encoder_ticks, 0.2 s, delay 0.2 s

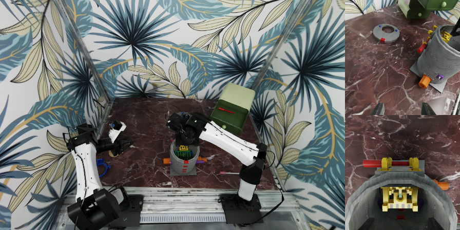R joints 57 107 113 -87 14 55, 240 -16 228, 26 0 -97, 1 -100 1, 55. L joints 29 67 63 -77 60 68, 238 265 253, 45 -74 -50, -78 -60 19, 39. Camera -99 68 890, 61 -2 -79, -1 -100 2
2695,3269,3336,1058,2205,2672,55,2373,2808,2764,1173,2730,2827,39

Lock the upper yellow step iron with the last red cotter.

2695,3270,3346,1055,2205,2672,55,2373,2808,2764,1173,2730,2827,40
